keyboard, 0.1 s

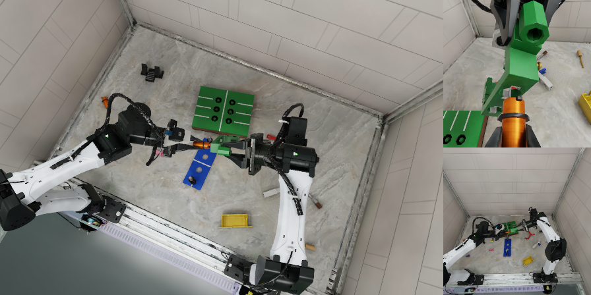R 17 705 184, -89 38 24, 2 -49 87, 26. L -69 739 207, 94 32 -8, -13 12 -98, 19. Camera 1012, 0 97 26, 100 0 0

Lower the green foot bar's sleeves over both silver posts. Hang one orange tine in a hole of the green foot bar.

R> x26 L> d1 f1 x19
